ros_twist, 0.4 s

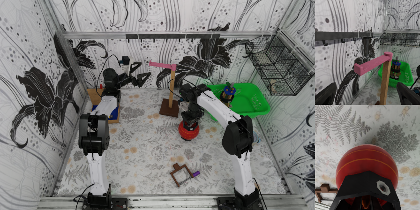R 373 -109 128, -1 0 -100, 46 -89 -1, 13. L 558 136 347, 51 -85 13, -86 -51 -1, 91. Camera -143 68 919, 63 0 -78, -1 -100 0

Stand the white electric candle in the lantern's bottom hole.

right_twist: {linear: {x: -0.003, y: -0.003, z: -0.020}, angular: {x: 0.00, y: 0.00, z: 0.00}}
right_gripper: {position: 0.000}
left_twist: {linear: {x: 0.000, y: 0.000, z: 0.000}, angular: {x: 0.00, y: 0.00, z: 0.00}}
left_gripper: {position: 0.091}
